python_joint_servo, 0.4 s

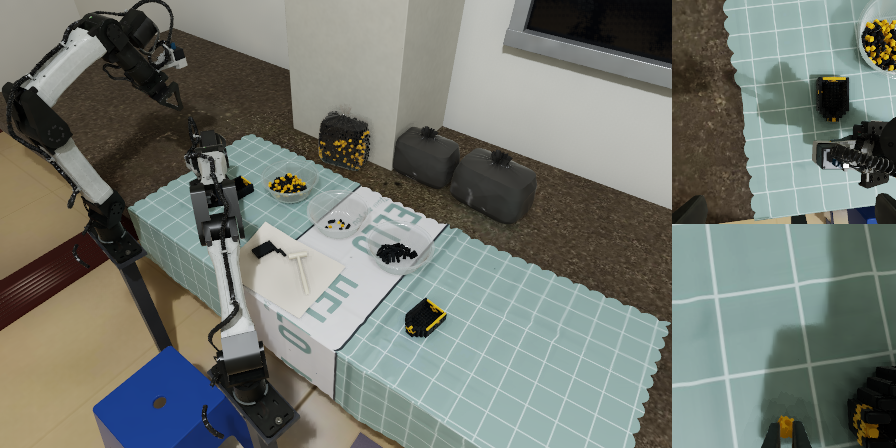R joints 61 153 141 -49 -13 -24, 269 252 42, 3 52 -86, 100 -3 1, 7. L joints 14 77 98 -84 7 11, 274 356 310, 46 -1 -89, 2 -100 2, 94. Camera -197 -759 921, 51 52 -69, 71 -70 0
right.servo_j([1.066, 2.677, 2.465, -0.857, -0.228, -0.418])
right.gripper.move(0.007)
left.servo_j([0.238, 1.351, 1.704, -1.467, 0.120, 0.188])
left.gripper.move(0.094)

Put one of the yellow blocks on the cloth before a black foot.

right.servo_j([1.076, 2.706, 2.480, -0.818, -0.234, -0.404])
right.gripper.move(0.002)
